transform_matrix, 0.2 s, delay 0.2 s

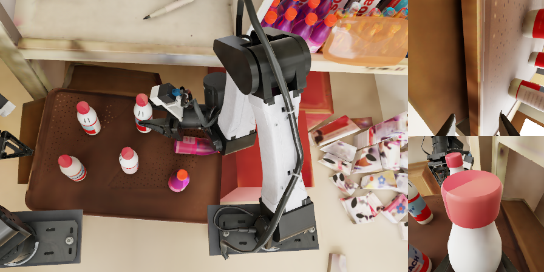R 269 8 427, 15 94 -31, 98 -19 -8, 39. L 202 290 348, -7 -76 -65, -10 -64 76, 41. Camera -4 12 1184, 28 -17 -95, -5 -99 16
right matrix: 0.137 0.979 0.151 0.269 0.288 -0.185 0.940 0.008 0.948 -0.085 -0.307 0.427; gripper: 0.039
left matrix: 0.993 -0.098 -0.068 0.202 -0.115 -0.642 -0.758 0.290 0.031 0.760 -0.649 0.348; gripper: 0.041

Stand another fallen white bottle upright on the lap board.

right matrix: 0.042 0.994 0.101 0.263 0.267 -0.109 0.958 0.008 0.963 -0.013 -0.270 0.406; gripper: 0.000
left matrix: 0.993 -0.098 -0.067 0.202 -0.115 -0.642 -0.758 0.290 0.032 0.760 -0.649 0.348; gripper: 0.042
